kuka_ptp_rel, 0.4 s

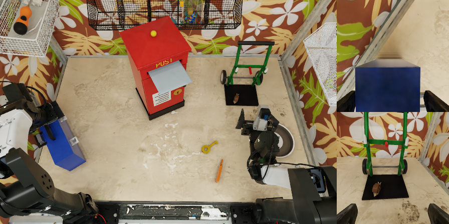R joints 4 85 11 66 13 -2, 360 -315 123, 98 -15 -15, -14 -99 8, 92. L joints 30 95 71 -42 -1 -4, 339 501 117, 34 23 -91, 56 -83 0, 92. Camera -5 10 855, 45 2 -89, 1 -100 -2

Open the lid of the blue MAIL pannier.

L: PTP_REL {A1 0.01, A2 -0.07, A3 -0.02, A4 -0.09, A5 0.01, A6 0.02}
